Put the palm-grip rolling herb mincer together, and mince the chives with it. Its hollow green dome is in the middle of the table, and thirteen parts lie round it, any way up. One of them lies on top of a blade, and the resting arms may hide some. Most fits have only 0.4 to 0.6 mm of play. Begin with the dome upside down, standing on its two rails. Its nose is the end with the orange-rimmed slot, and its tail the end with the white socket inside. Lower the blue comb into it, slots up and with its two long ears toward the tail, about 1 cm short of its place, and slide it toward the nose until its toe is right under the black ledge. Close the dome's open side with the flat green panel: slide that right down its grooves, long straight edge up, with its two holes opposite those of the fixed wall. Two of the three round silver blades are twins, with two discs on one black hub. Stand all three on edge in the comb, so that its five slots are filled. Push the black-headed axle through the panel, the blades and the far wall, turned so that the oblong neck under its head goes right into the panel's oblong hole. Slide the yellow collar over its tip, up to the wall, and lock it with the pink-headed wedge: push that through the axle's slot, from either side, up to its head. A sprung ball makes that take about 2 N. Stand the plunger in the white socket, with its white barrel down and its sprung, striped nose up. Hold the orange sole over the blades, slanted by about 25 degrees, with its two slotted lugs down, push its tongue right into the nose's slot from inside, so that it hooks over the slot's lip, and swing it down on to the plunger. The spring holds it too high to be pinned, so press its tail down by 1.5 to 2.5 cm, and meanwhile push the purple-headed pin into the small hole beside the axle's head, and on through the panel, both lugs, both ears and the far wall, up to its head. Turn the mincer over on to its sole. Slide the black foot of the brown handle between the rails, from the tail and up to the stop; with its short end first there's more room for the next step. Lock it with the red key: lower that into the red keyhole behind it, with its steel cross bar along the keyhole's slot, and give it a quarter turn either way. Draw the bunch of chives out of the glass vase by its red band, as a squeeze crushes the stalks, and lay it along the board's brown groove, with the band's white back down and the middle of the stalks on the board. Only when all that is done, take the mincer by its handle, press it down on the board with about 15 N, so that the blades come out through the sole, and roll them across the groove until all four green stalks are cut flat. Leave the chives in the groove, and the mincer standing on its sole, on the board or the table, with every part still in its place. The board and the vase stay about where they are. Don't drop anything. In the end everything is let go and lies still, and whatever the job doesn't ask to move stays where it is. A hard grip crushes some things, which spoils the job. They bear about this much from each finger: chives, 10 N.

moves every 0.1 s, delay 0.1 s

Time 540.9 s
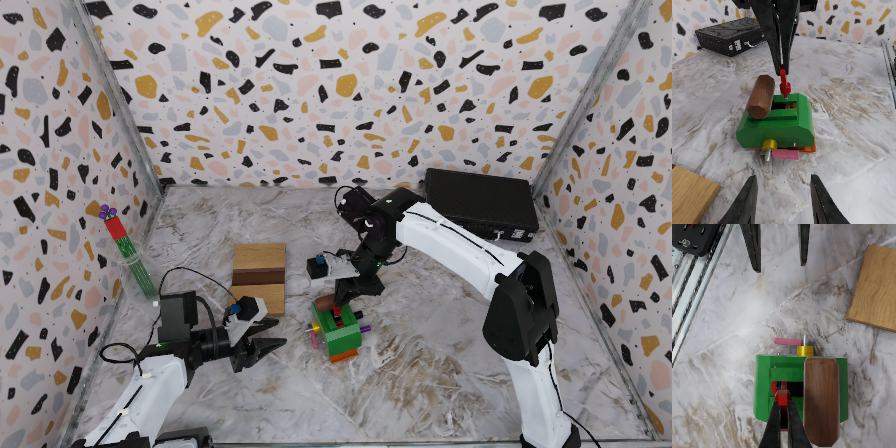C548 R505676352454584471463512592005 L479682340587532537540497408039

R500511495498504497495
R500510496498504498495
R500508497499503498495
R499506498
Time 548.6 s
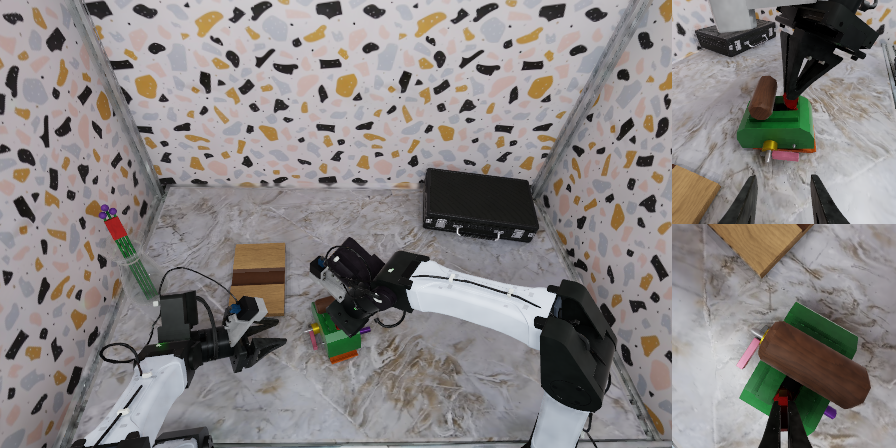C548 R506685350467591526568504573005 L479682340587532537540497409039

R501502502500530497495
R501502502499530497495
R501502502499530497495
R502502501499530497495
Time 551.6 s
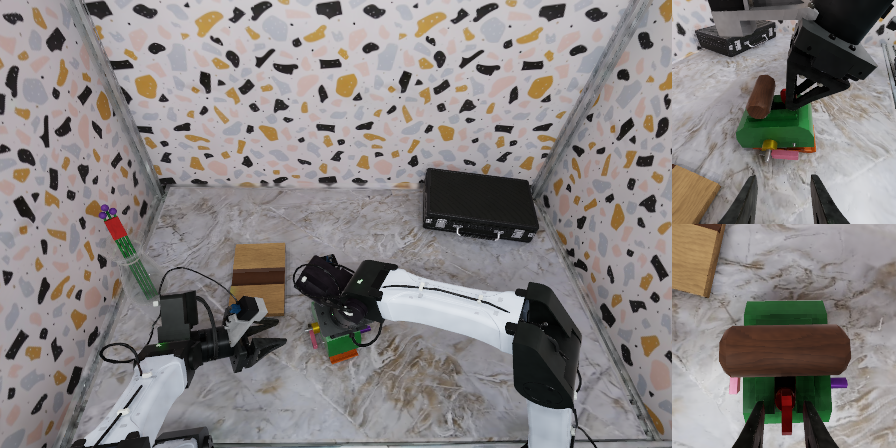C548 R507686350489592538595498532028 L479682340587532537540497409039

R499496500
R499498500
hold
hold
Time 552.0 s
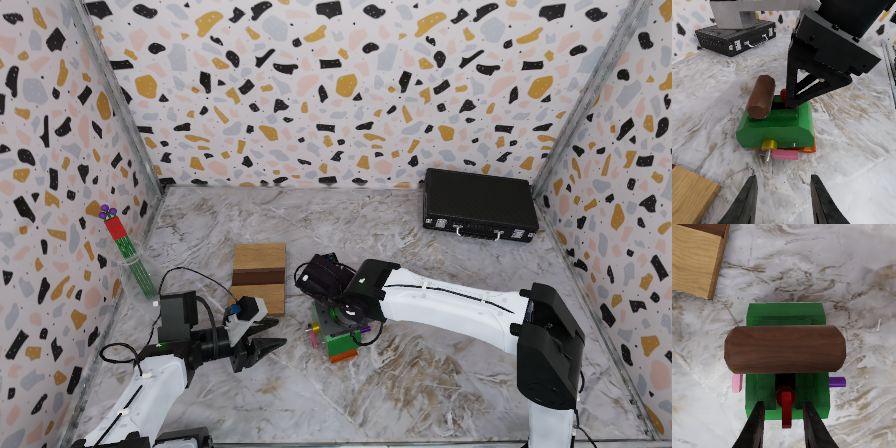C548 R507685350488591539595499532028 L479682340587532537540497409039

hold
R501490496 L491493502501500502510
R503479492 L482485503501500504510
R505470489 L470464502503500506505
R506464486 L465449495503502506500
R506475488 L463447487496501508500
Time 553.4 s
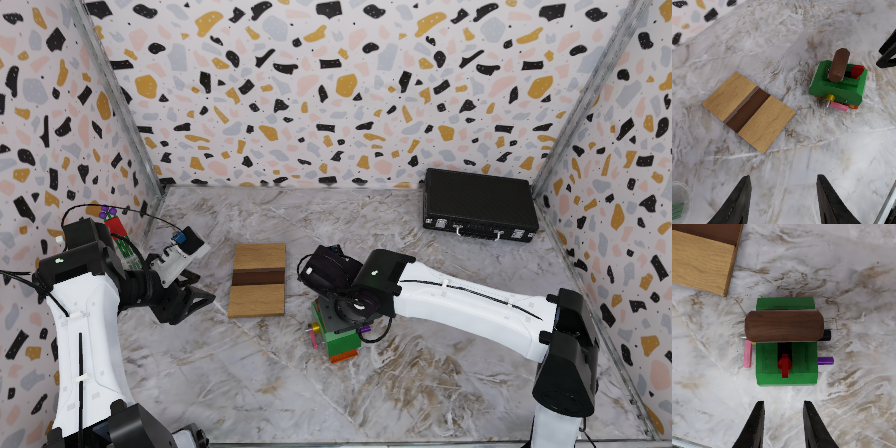C548 R508674346487591539595500531028 L444655349552570549569499428048

R500502501 L449488526491459513500
R500502501 L449482528496458511500
R500502501 L450477528500457510500
R500502501 L451470528505457508500
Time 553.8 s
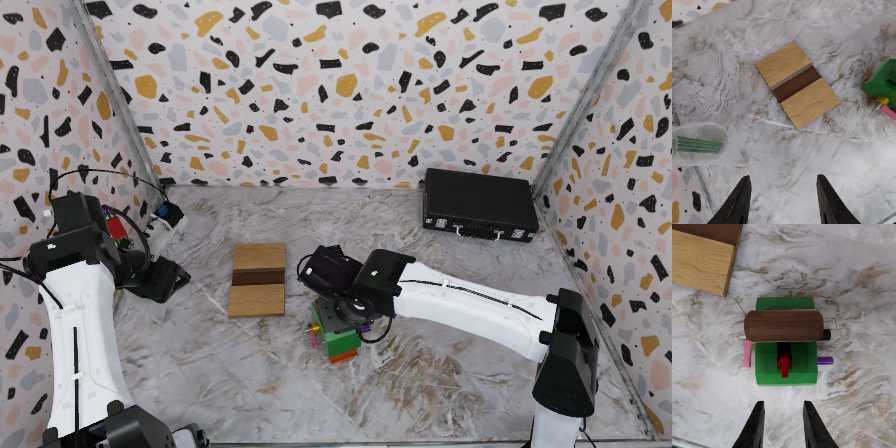C548 R508674346487591539595500531028 L431651355523579556591503458048

R500502500 L451466528509457507500
R500502500 L452462527513457505500
R500502500 L453459527515457503500
R500502500 L453459527519458502500
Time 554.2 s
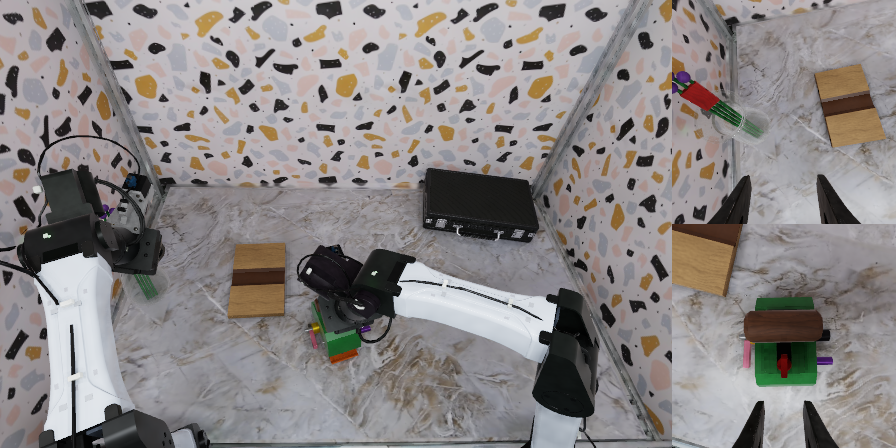C548 R508674346488591539595500531028 L419642362495576565599510496048

R500502500 L453459528522458501500
R500502500 L452472532524460500500
R500502500 L450481538526462499500
R500502500 L454506537521471500500
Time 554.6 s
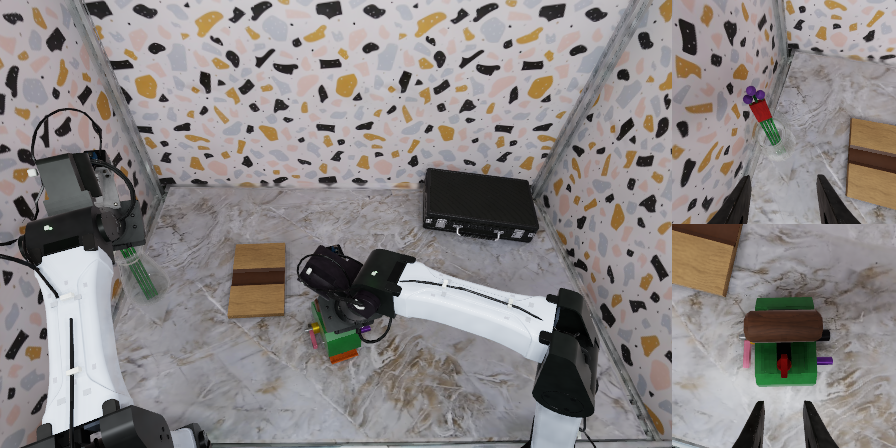C548 R508674346488591539595500531028 L407634369469564570594507534048

R500502500 L460531534515480500500
R500502500 L470541527510488501500
R500502500 L476538523508492503500
R500502500 L479525518509494505500
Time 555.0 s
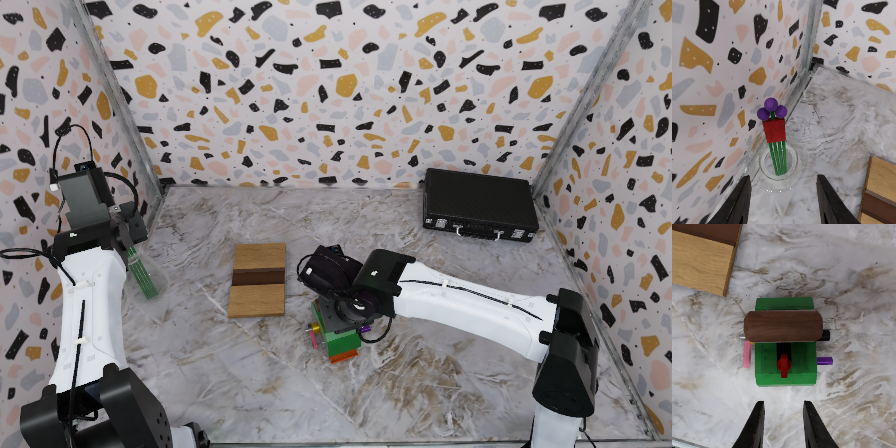C548 R508674346488591539595500531028 L399648377460560569587501550048

L481518516509495505500
L484506512508496505500
L487498509506496504500
L490493507505497504500
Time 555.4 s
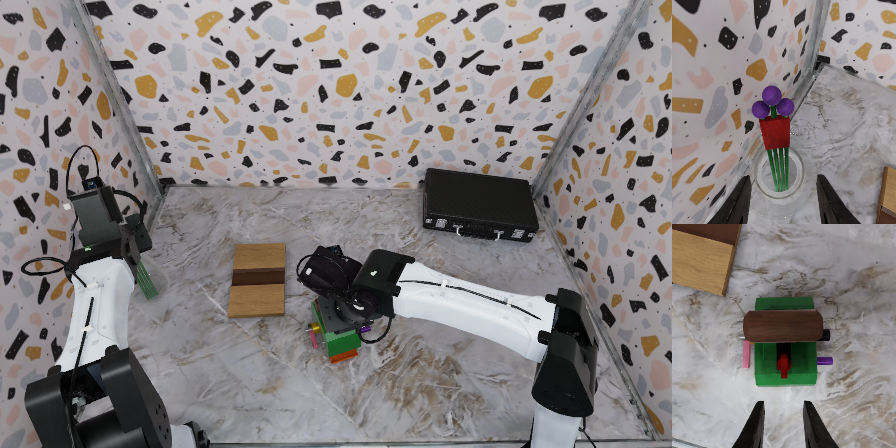C548 R508674346488591539595499531028 L396656380458557570586500551048

L491494505504497503500
L492497503503497503500
L492498502502497502500
L493500501501497502500
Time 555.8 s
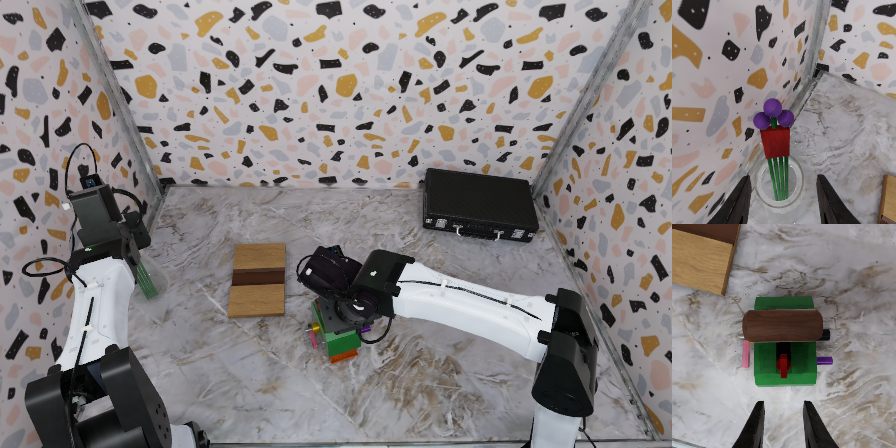C548 R508675346488591539595499531028 L395654382456553572585500552048

L495502500
L497502500
L499502500
hold
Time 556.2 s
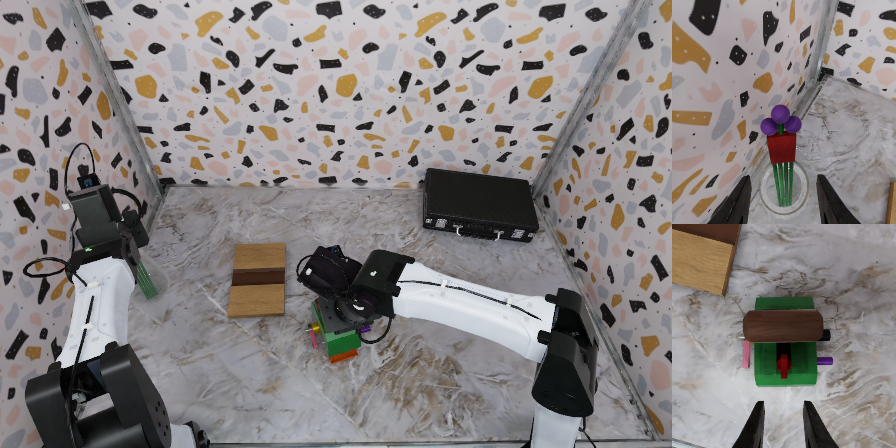C548 R508675346488591539595499531028 L394654382454553572584501554048

hold
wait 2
L502502501500498500500
L504504501500496500500
L504505502500493501500
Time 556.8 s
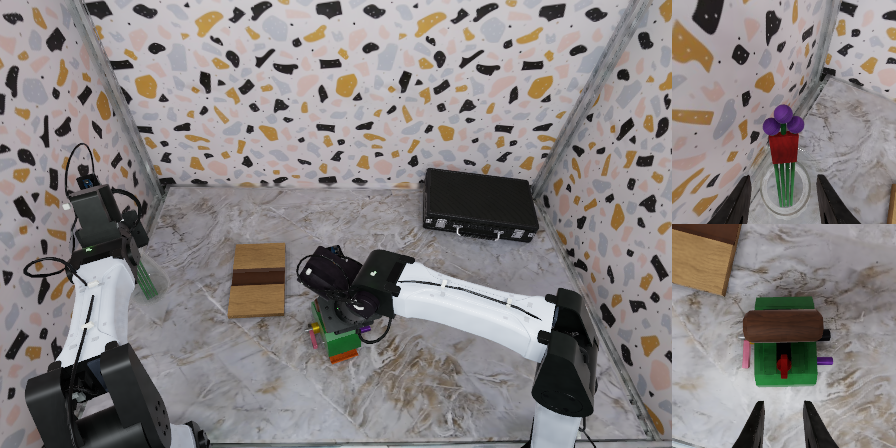C548 R508675346488591539595499531028 L393655382453553571583501555048

L504504503499492502500
L497507508500494502500
L490509510500496502500
L489507509500497502500
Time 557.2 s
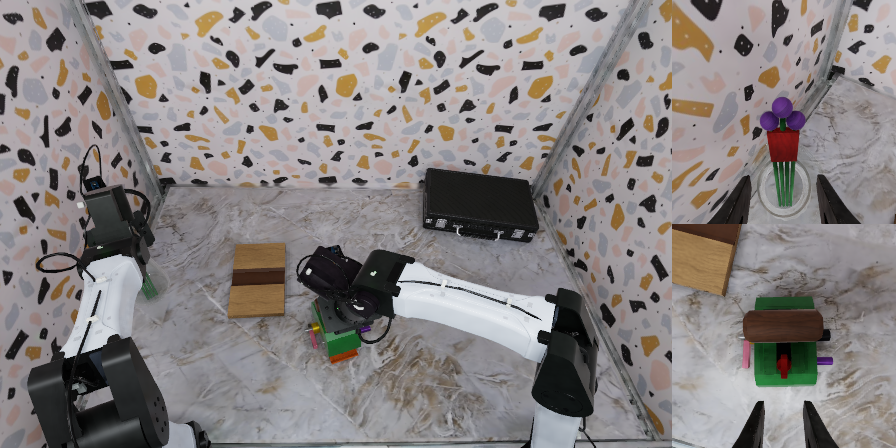C548 R508675346488591539595499531028 L394658383448553567580503560048

L491505510
L491501510
L490499510
L491498510
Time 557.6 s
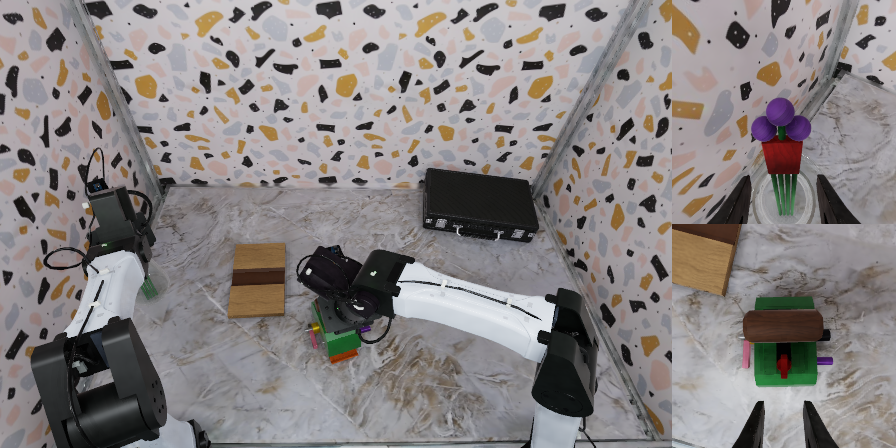C548 R508675346488591539595499531028 L391662385447555565579504561048

L492494509503500501500
L493492510503501502500
L493491510503501502500
L494491512503501501500
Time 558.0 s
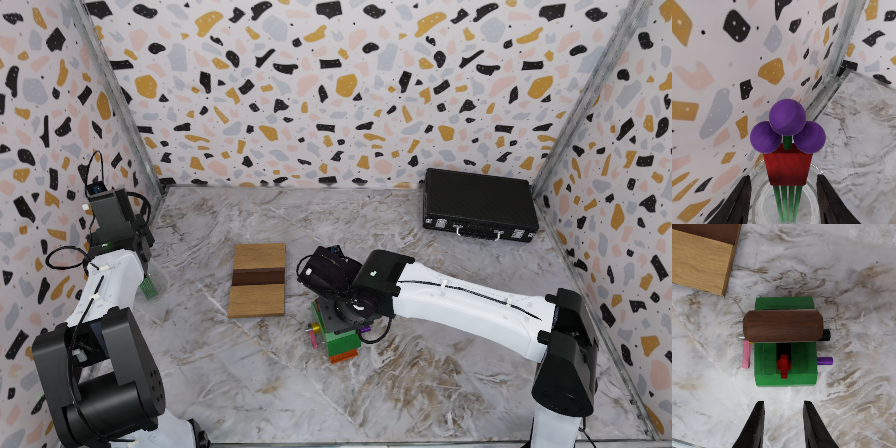C548 R508675346488591539595499531028 L389665387446555564578504562048

L495491512503502501500
L497490510503502501500
L499490508503502501500
L500490507502502501500
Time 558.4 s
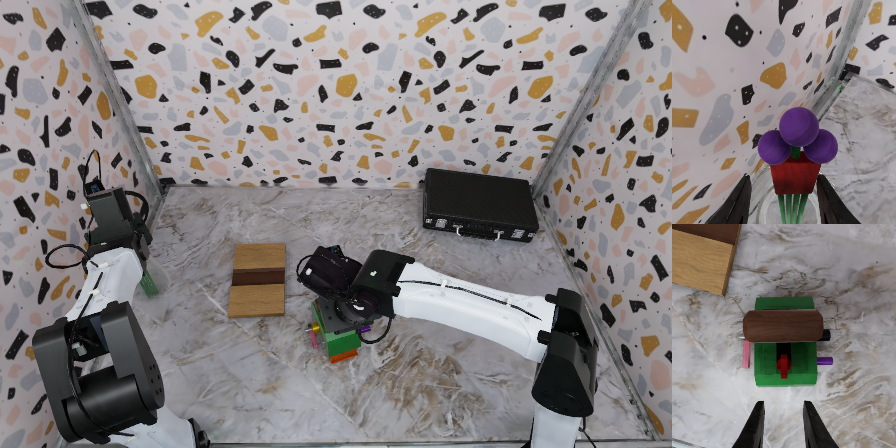C548 R508675346488591539595499531028 L388665388445554564577503563048

L500491507502502501500
L500491507502502501500
L500491506502502501500
L501493504
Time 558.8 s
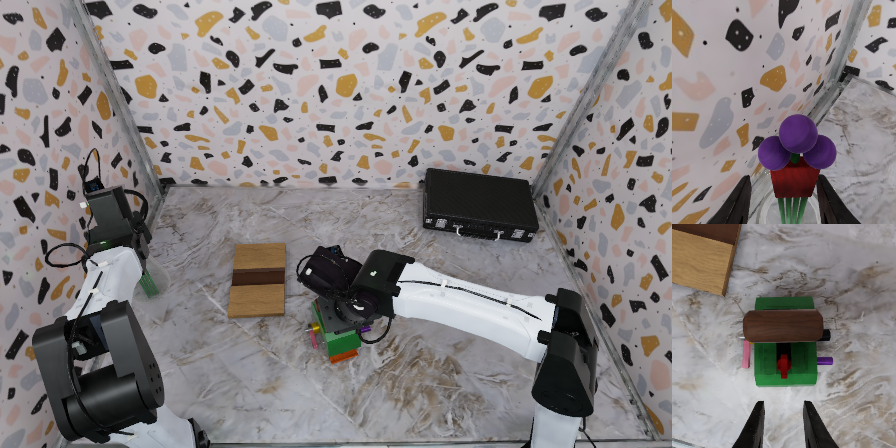C548 R508675346488591539595499531028 L387664389445553565578503563048

L501495502
L501498501
hold
hold
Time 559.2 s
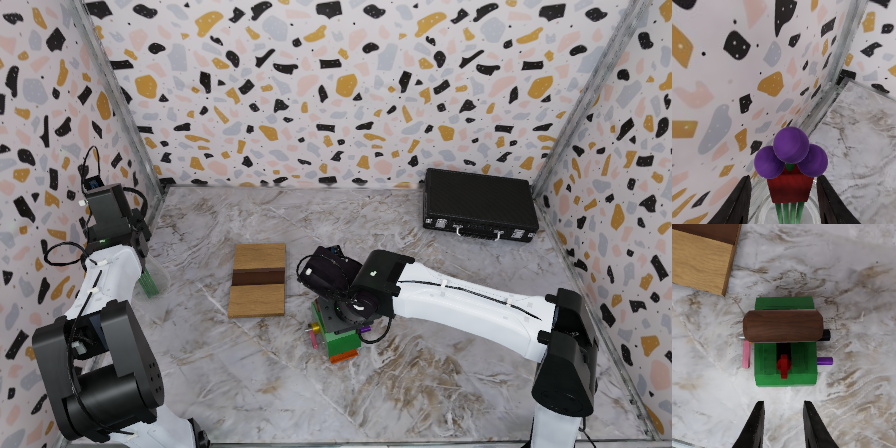C548 R508675346488591539595499531028 L387663390446552566578503562048

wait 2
L502500502500499500500
L503500505499498499500
L504500506499497499500
L503503503498497498500
L503507498497497498500
L501509495497497498500
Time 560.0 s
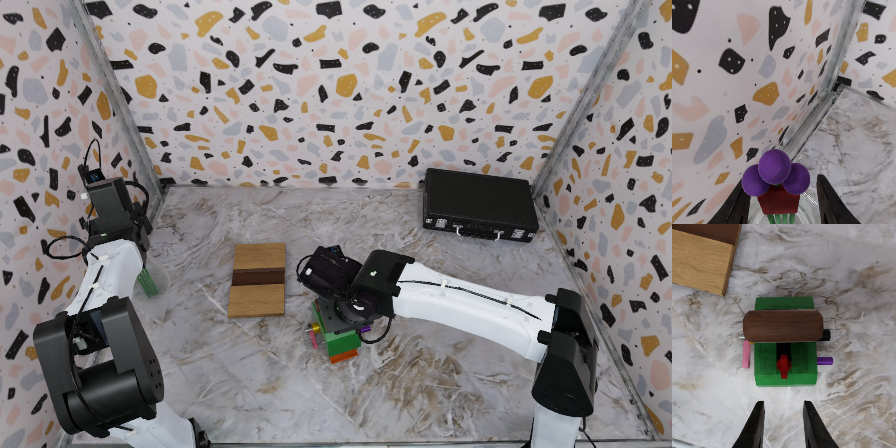C548 R508675346488591539595499531028 L388661392446551567578502562048

L501509496497497499500
L501508496497497499500
L501508496497497499500
L501507497498498499500
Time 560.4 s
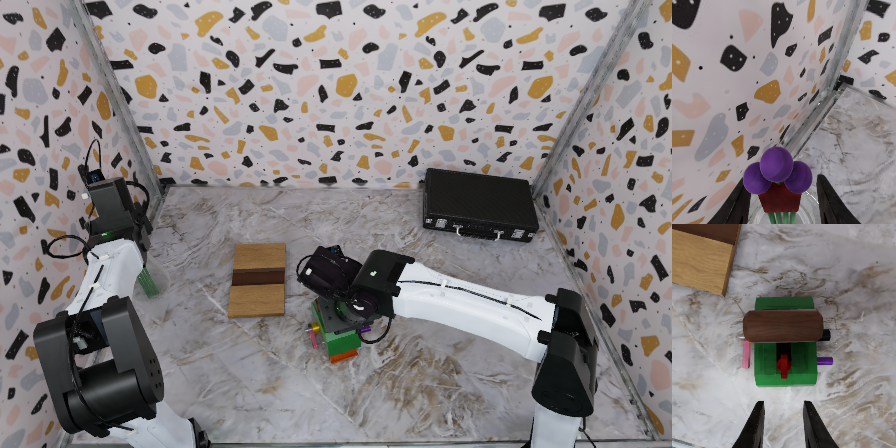C548 R508675346488591539595499531028 L388661392445552565577503563048

L500505497
L500503498
L500503499
L501503499
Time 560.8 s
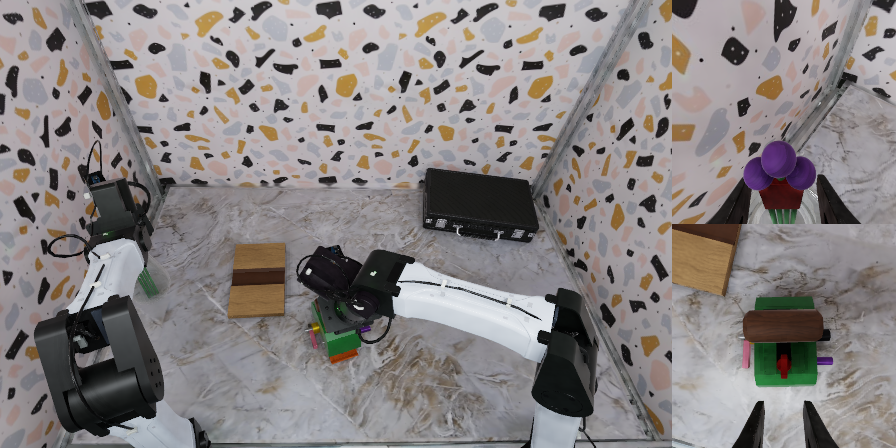C548 R508675346488591539595499531028 L388662391444553564576503565048

L501503499
L501503499
L501503499
L501503499
L501503499
L501502500
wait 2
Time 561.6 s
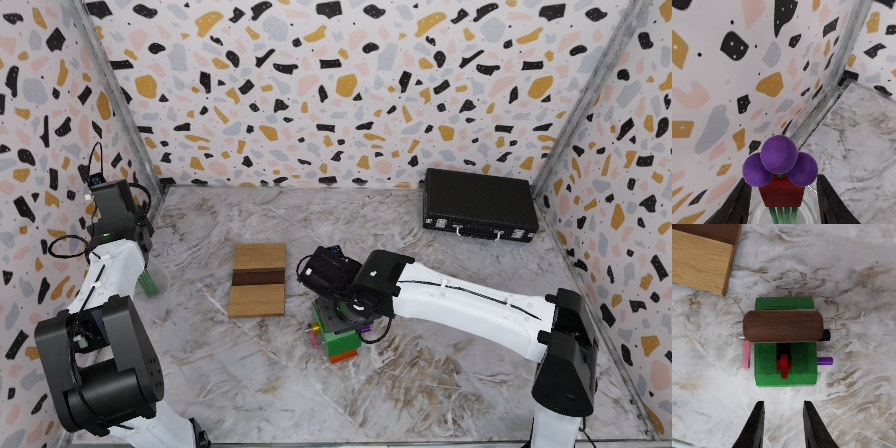C548 R508675346488591539595499531028 L388663391444553564576503565048

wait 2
L500499500500500500495
L500499500500500500495
L500499500500500500495
L500499500500500500495
L499500500500500500495
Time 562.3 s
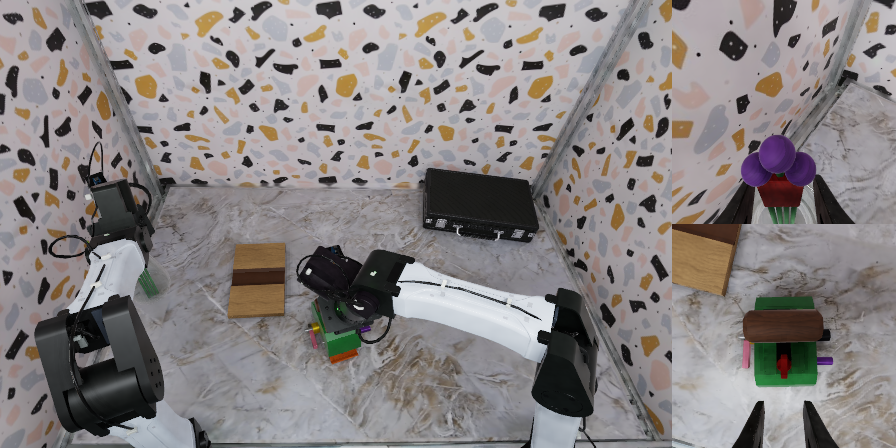C548 R508675346488591539595499531028 L388663391444553564576503564042

L500499500500500500495
L500499500500500500495
L500499500500500500495
L500499500500500500495
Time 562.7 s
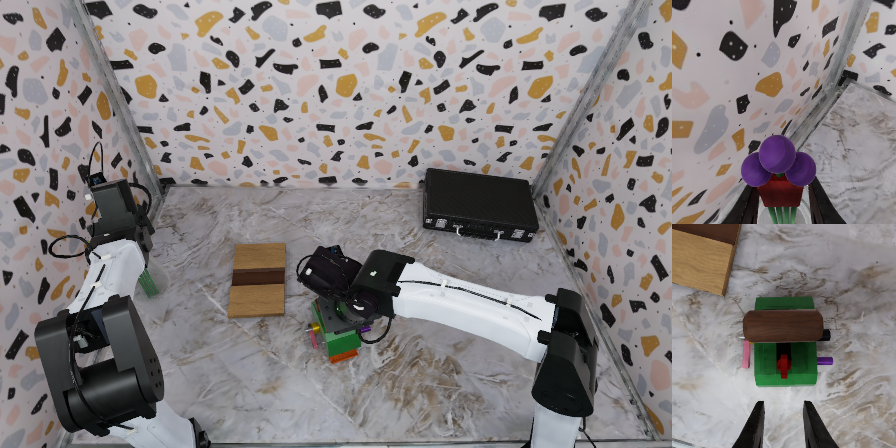C548 R508675346488591539595499531028 L388663391444553564576503564035

L500499500500500500495
L500499500500500500495
L500499500500500500495
L500499500500500500495
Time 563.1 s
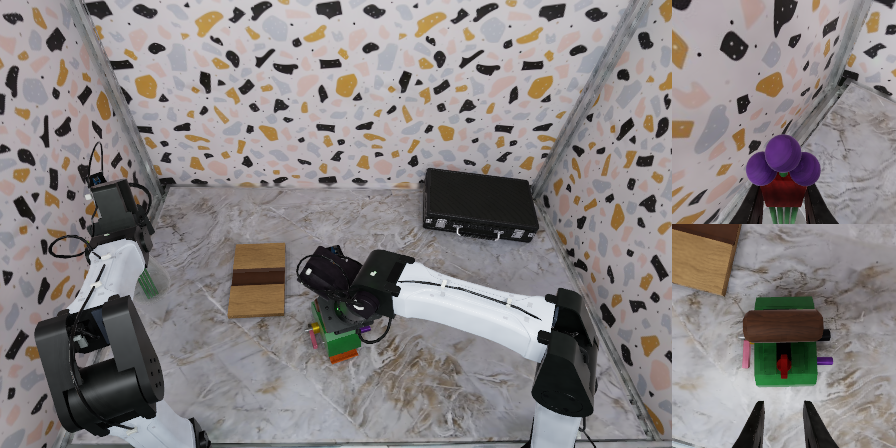C548 R508675346488591539595499531028 L388663391444553563576503565028

L500499500500500500495
L500493500500501501495
L501487499500501502509
L501481499
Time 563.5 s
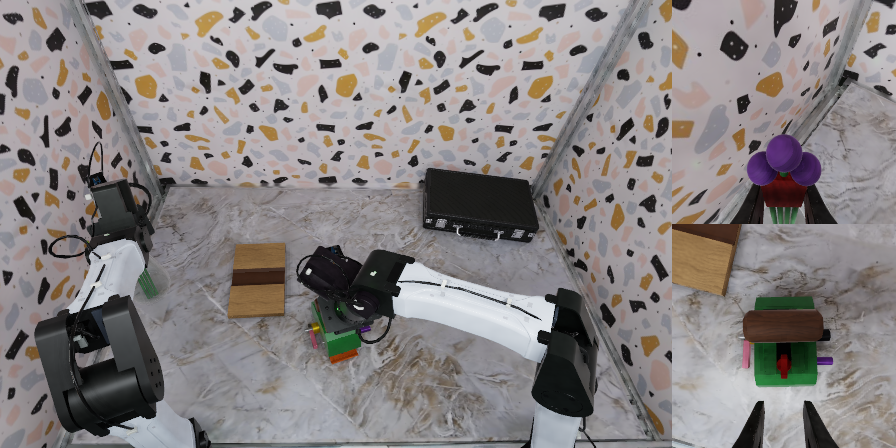C548 R508675346488591539595499531028 L388663391444553563576503565028

L501474499501500503500
L501463501502500505500
L501456501503500506500
L502448502504500508500
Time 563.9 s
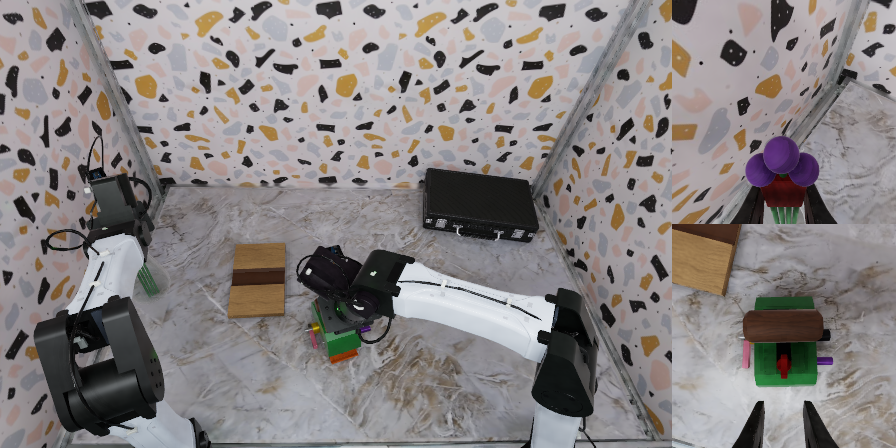C548 R508675346488591539595499531028 L389660391444554563577505564028

L502443502504500510500
L505440502505500511500
L506438502505500512500
L508438501505500512500
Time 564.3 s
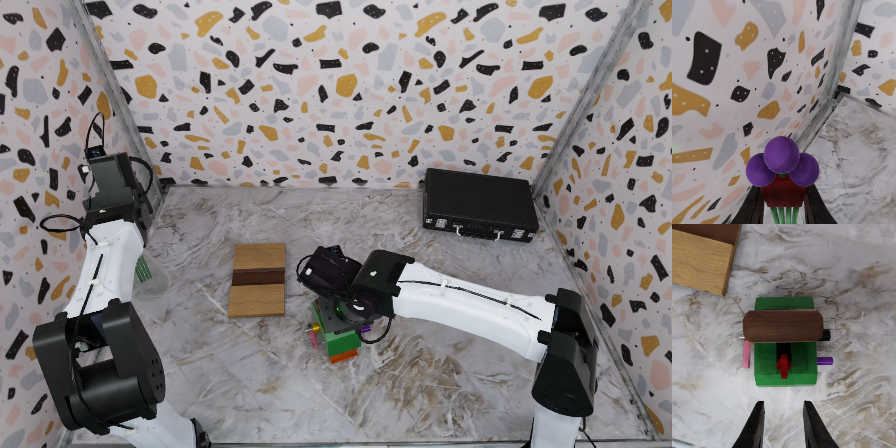C548 R508675346488591539595499531028 L391648394441549564577509563028

L510439501505500512500
L512441500505500512500
L515443499505500512500
L517445498505500512500
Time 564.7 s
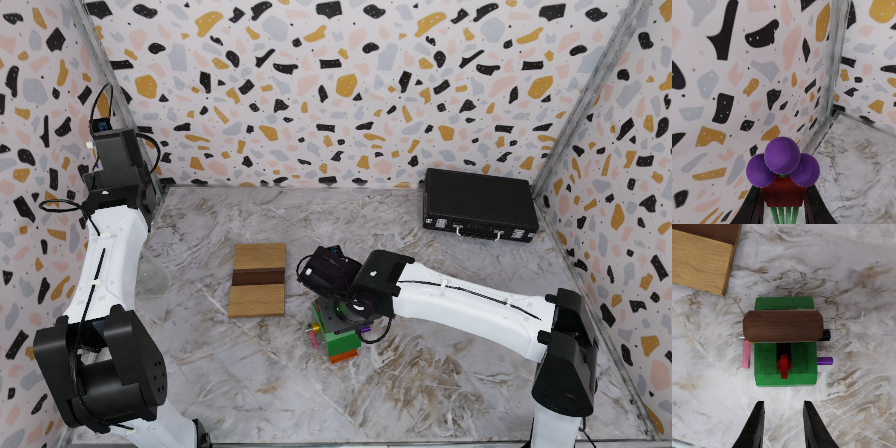C548 R508675346488591539595499531028 L395633397438541567577516562028

L519446497505500512500
L518450496506500511500
L516454494506499509500
L508465493505499507500
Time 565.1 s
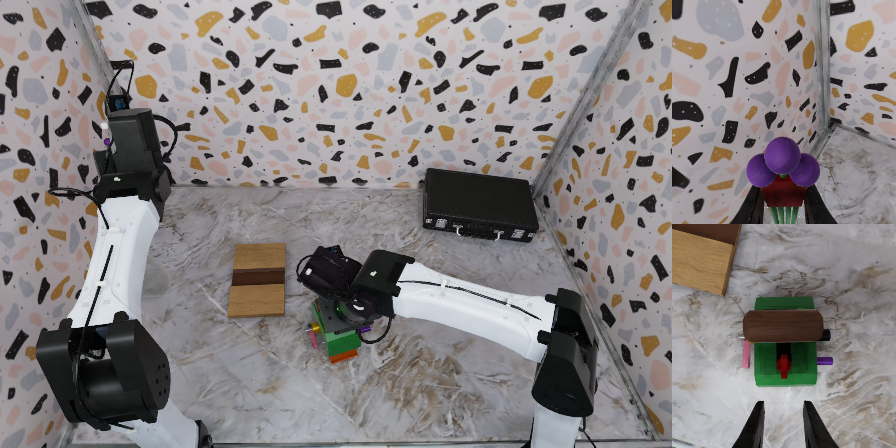C548 R508675346488591539595499531028 L402622398436533569576523560028

L502472492505498505500
L497479491504498503500
L497480492504498502500
L497480492504498502500
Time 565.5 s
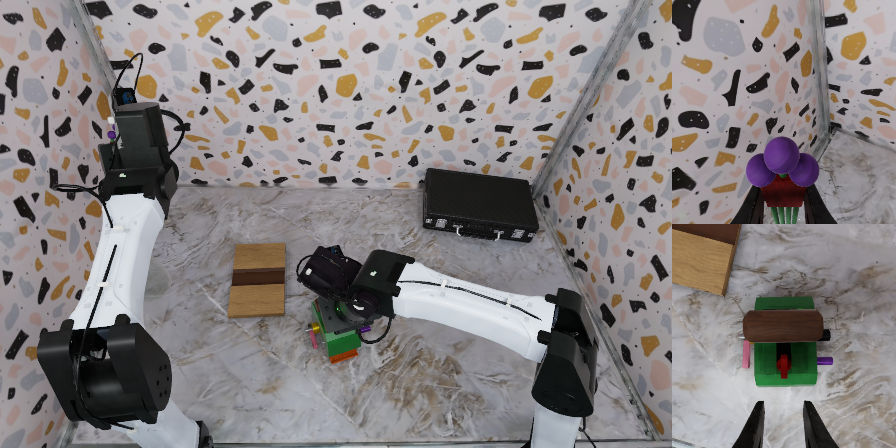C548 R508675346488591539595499531028 L404619398435531569576525561028

L497480492505499502500
L498483493504499502500
L498487495503499501500
L498492498
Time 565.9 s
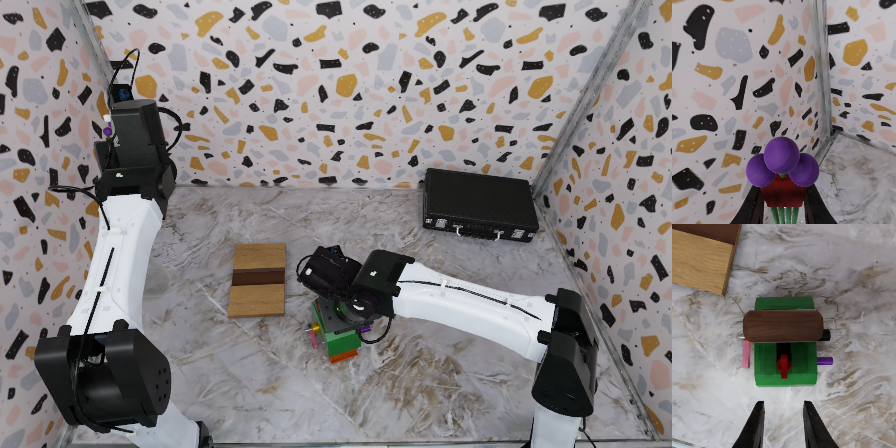C548 R508675346488591539595499531028 L403615397434529569575524562028

L499497501
L500501501
L500502502
L500503502
L500503502
L500502502
L500502502
L500502502
L500502502
L500502501
L505492498
L509482495
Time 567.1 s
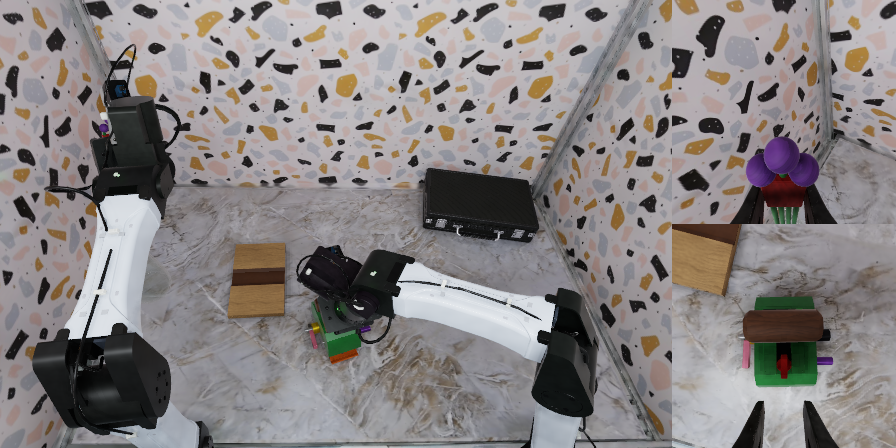C548 R508675346488591539595499531028 L403613396433527569574524563028

L520476493500501496500
L529480493499503492500
L533508503496504486500
L532534512493505482500
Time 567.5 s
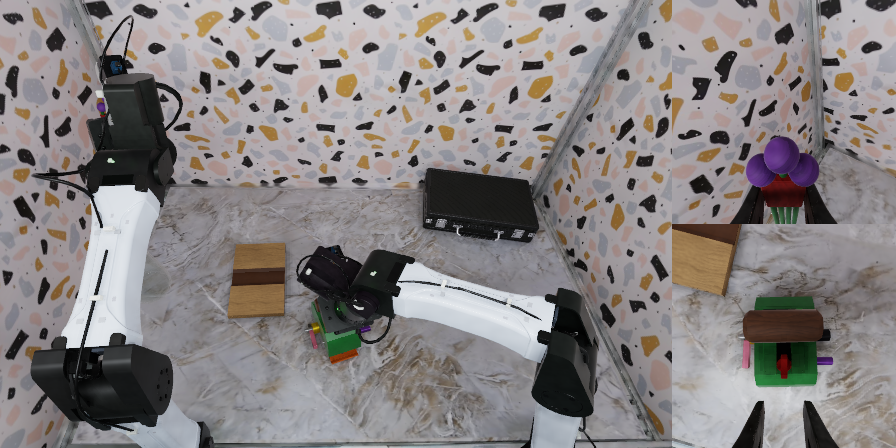C548 R508675346488591539595499531028 L409600395436524573576517562028

L531561521490506478500
L533572526490507475500
L537574526491506472500
L539574524492505470500
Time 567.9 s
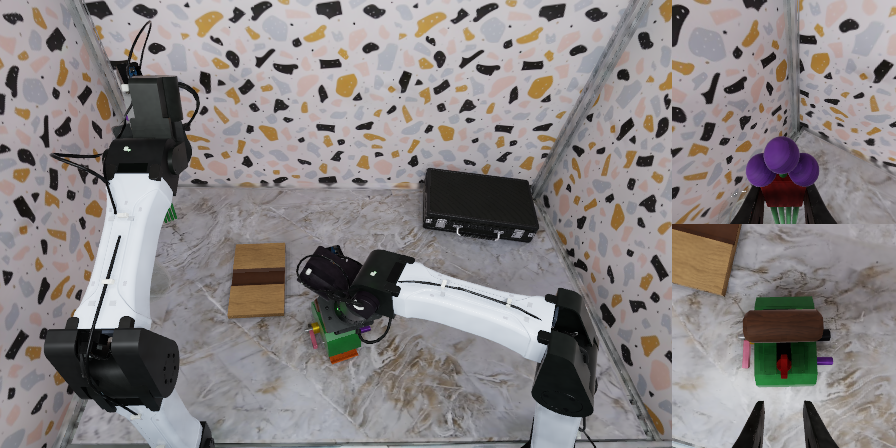C548 R508675346488591539595499531028 L417611401445538574581504558028

L540578521491504469500
L540581518490503468500
L541581513488501468500
L543579510488500468500
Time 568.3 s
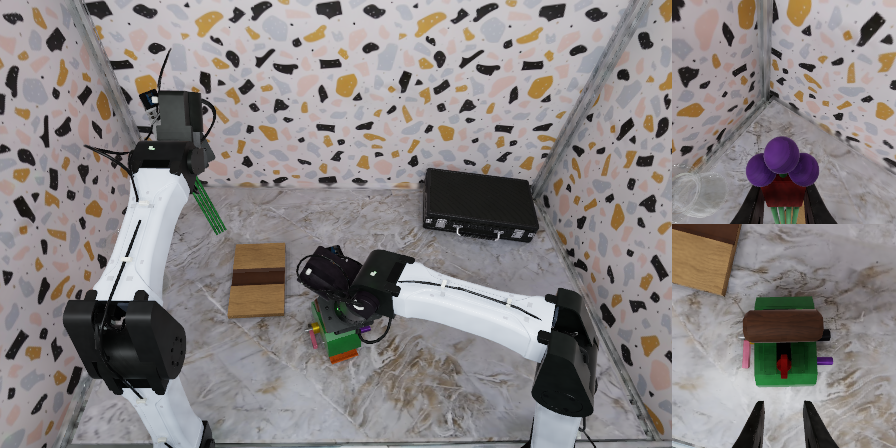C548 R508675346488591539595499531028 L427630408460555573581484556028

L543578504486498468500
L541578499485496468500
L535578494483493468500
L531579490481490468500
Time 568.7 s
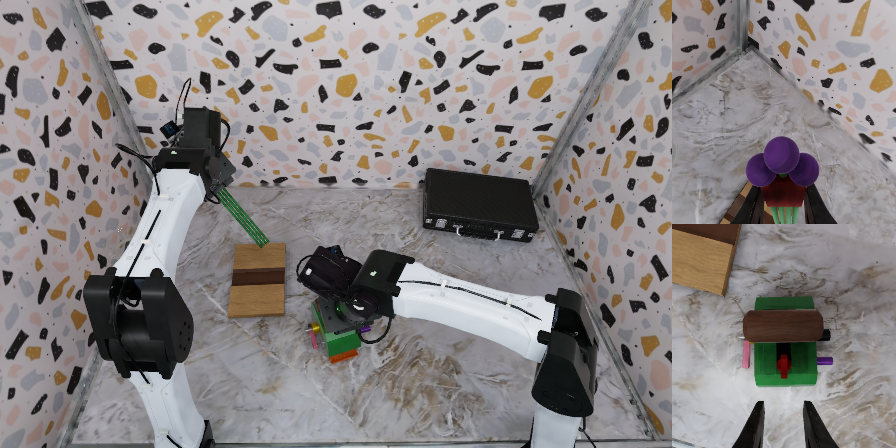C548 R508675346488591539595499531028 L438649412477570567572467560028

L526578484478488469500
L522577479476486470500
L517573474475485472500
L510569470474484474500
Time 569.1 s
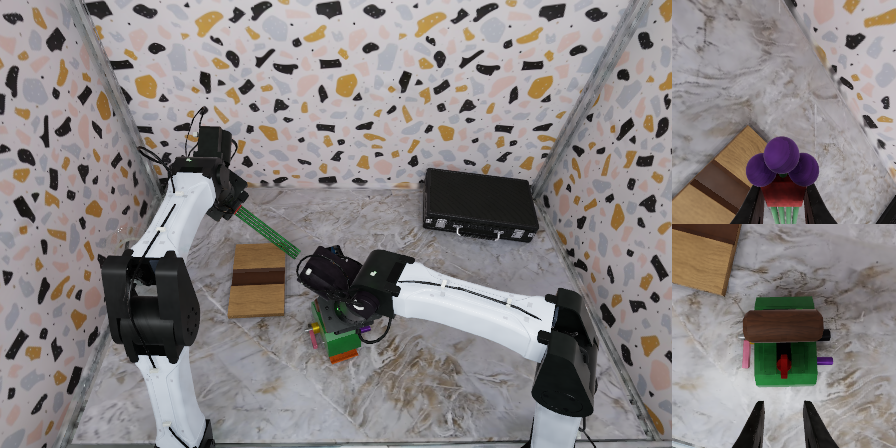C548 R508675346488591539595499531028 L445668411492584554555459572028

L503561468474484477500
L499555467475484479500
L498549466475485482500
L498545465476486483500
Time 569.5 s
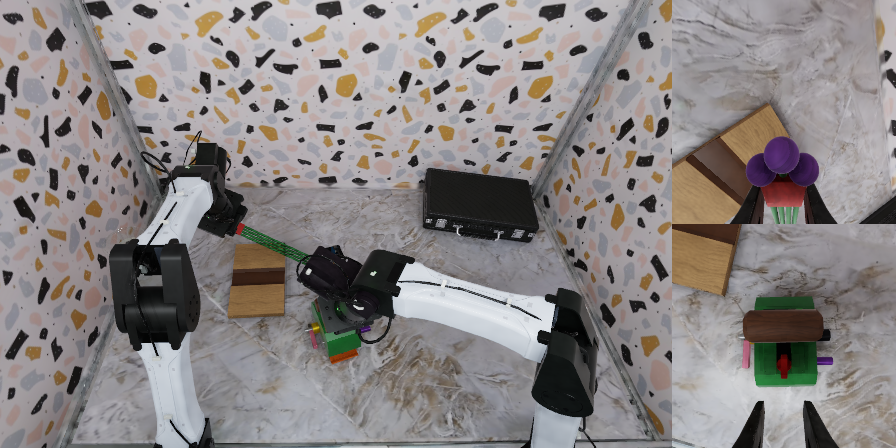C548 R508675346488591539595499531028 L444682407502592538535464586028

L498541465476486485500
L498538465477486485500
L498535465477486485500
L497532465478486485500
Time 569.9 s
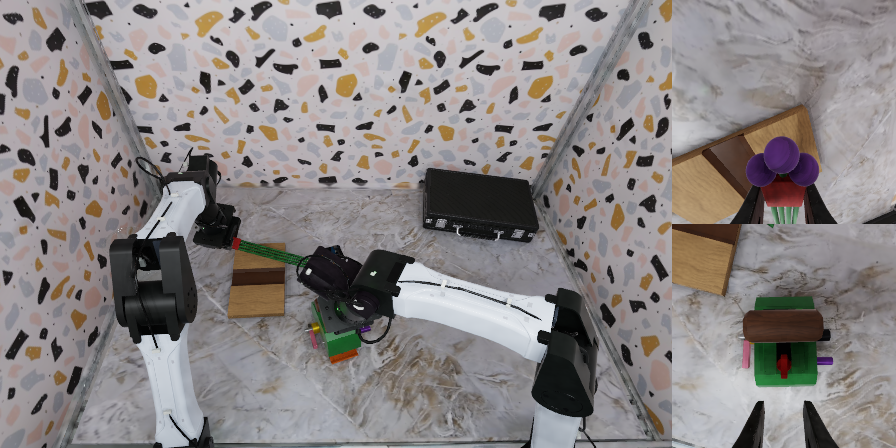C548 R508675346488591539595499531028 L442691402509596525519474595028

L498530464477486485500
L499528464477486486500
L501526465478487486500
L503522466479488487500
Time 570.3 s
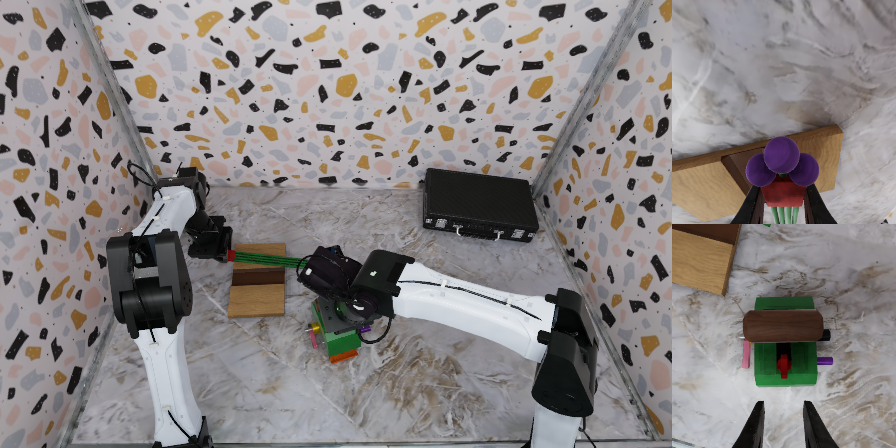C548 R508675346488591539595499531028 L438699397517598514504485599028

L505514472484491489500
L507509476487494491500
L508506479489496493500
L508506479489497494500
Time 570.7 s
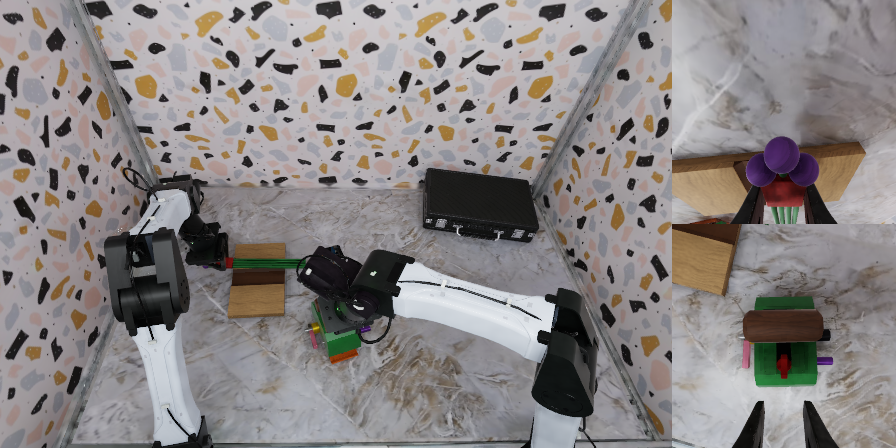C548 R508675346488591539595499531028 L437702394521597509496492600028

L507507479489498494500
L507507480490498495500
L506506482491499495500
L504505485493499497500
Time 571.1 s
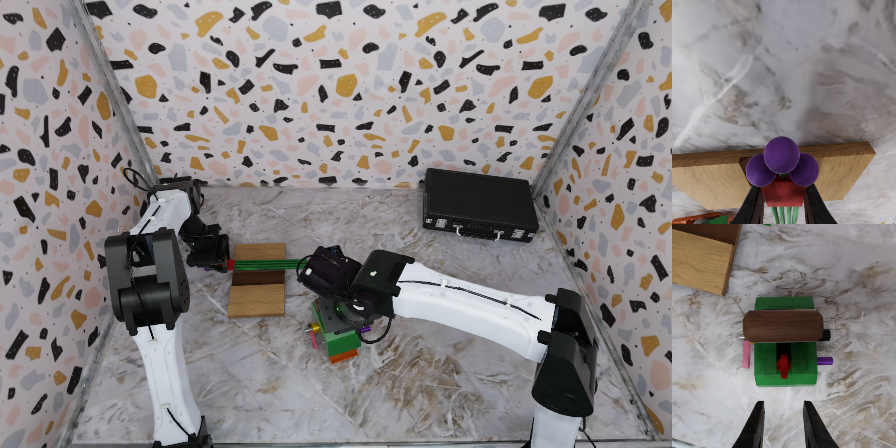C548 R508675346488591539595499531028 L439702392524597505495496600028

L502504489494499498500
L501503493496500499500
L500503495
hold
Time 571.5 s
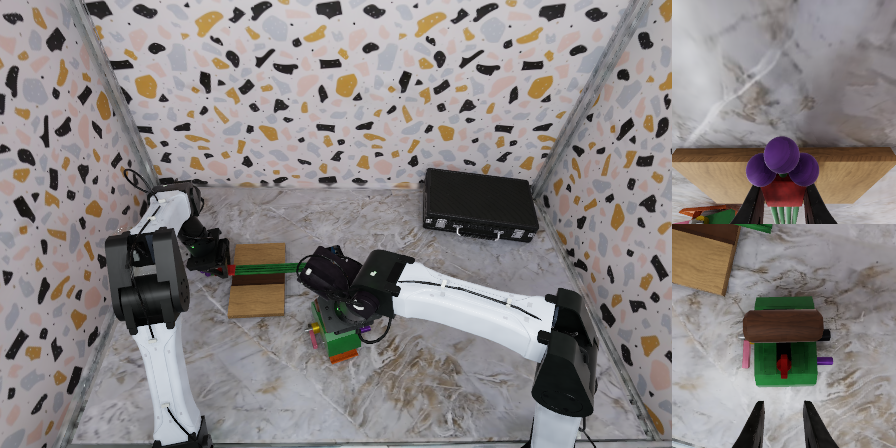C548 R508675346488591539595499531028 L439703389526596500494502600028

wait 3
L500505500
L499509500
L499512500
L499511502
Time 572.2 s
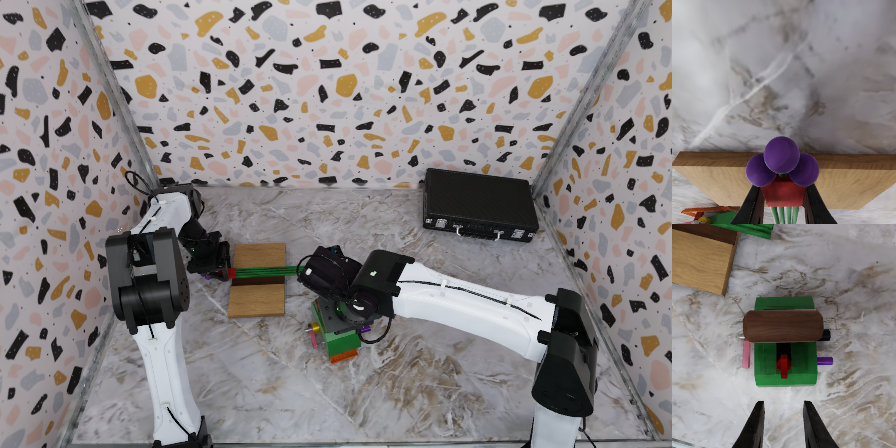C548 R508675346488591539595499531028 L439705388527596498494504600028

L498511503503501501500
L498511503503501501500
L498511504503501501500
L498509505503501501500
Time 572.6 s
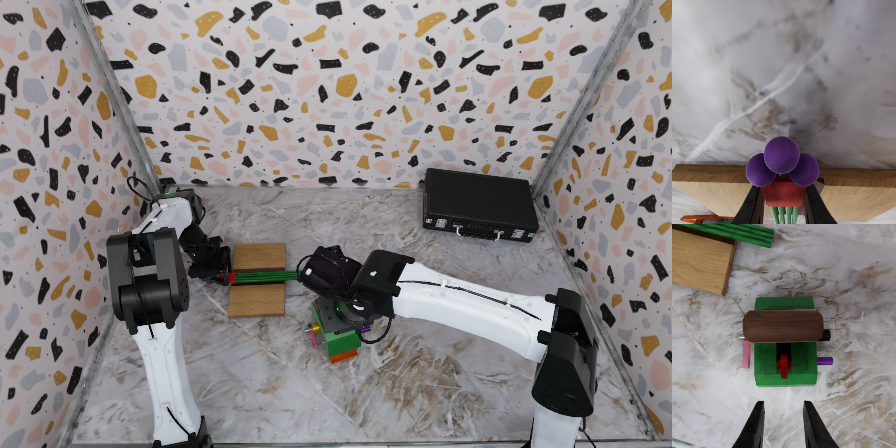C548 R508675346488591539595499531028 L440708387527596498494504600028

L498506506503501501500
L499505505
L499504504
L499504503
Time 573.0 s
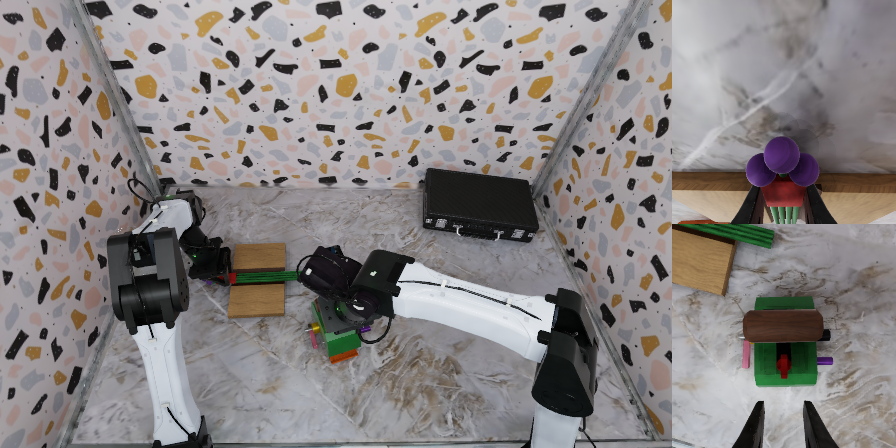C548 R508675346488591539595499531028 L439709388526596499494502600028

L499504502
L499504502
L499503502
L499502501
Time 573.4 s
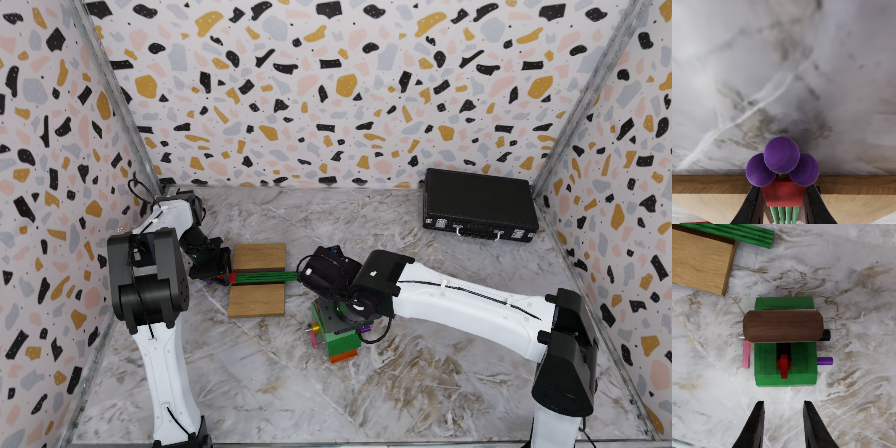C548 R508675346488591539595499531028 L439710388526596500494502600028

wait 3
L500500503
L501500505
L501500505
L500500505
L500500505
L501500505
L501500505
L500500505
L500500504
